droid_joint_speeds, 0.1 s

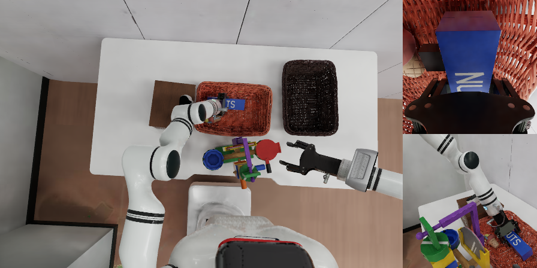R joints 11 44 55 109 147 -39 101, 281 -144 269, 24 78 -57, 92 -38 -13, 55. L joints -85 -103 26 -39 -6 -21 -78, 477 34 48, 30 -36 -88, 94 -4 34, 42. Camera 275 115 955, 8 1 -100, 5 -100 -1

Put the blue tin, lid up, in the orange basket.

[0.00, 0.00, 0.00, 0.00, 0.00, 0.00, 0.00, 0.06, 0.02, 0.01, -0.01, 0.02, 0.00, -0.02, 0.02, 0.08]
